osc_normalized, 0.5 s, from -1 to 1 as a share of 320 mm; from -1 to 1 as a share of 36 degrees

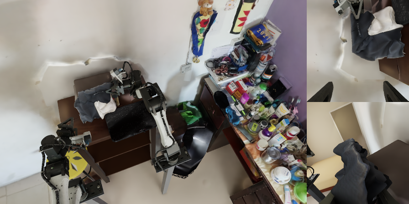R 470 -36 697, 5 100 3, 94 -3 -35, 49. L 263 172 768, 86 -44 -25, -23 11 -97, 76. Camera -297 -27 1678, 50 -20 -84, -36 -93 0

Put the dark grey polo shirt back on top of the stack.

[-0.001, 0.000, 0.001, -0.001, 0.013, 0.006, 0.80, 0.000, 0.000, 0.000, 0.000, 0.000, 0.000, -0.63]
